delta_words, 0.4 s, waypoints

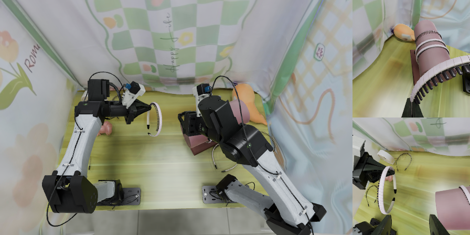R 22 602 312, -51 61 61, 86 41 30, 47. L -121 687 393, 86 43 27, 37 -18 -91, 3. Camera 954, -2 89 45, 100 2 0

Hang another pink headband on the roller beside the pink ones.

R left 68 near 1 tipaway 3 cw 3 open 1 L right 1 up 1 near 1 tipaway 0 close 3
